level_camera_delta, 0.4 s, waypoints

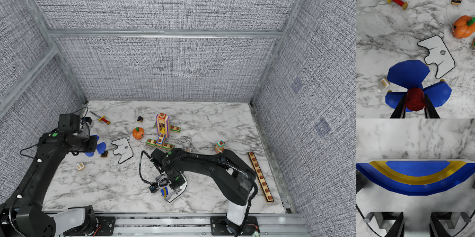R -16 844 302, 0 100 0, -53 0 85, 31. L -383 692 416, 0 89 47, 100 0 0, 24. Camera 869, 0 77 64, 100 -1 0

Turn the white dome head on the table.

R495472500500514500469 L500500500500500500476
